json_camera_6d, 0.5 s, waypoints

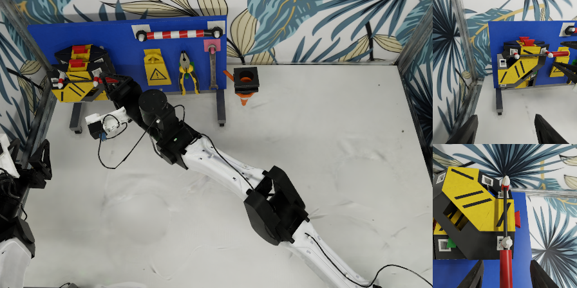R -255 -145 792, -74 -62 27, -1 -38 -92, 50. L -407 3 731, 7 -82 56, 100 4 -5, 62. Camera 861, -2 -48 -88
{"right": {"position": [-0.255, -0.145, 0.792], "rotation": [-0.671, 0.688, -0.275, -0.015, -0.384, -0.923], "gripper": 0.050}, "left": {"position": [-0.407, 0.003, 0.731], "rotation": [-0.020, -0.564, -0.826, 0.998, 0.043, -0.054], "gripper": 0.062}}

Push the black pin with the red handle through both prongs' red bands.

{"right": {"position": [-0.254, -0.145, 0.792], "rotation": [-0.674, 0.686, -0.274, -0.015, -0.383, -0.923], "gripper": 0.060}, "left": {"position": [-0.407, 0.002, 0.731], "rotation": [-0.020, -0.564, -0.826, 0.998, 0.044, -0.053], "gripper": 0.062}}
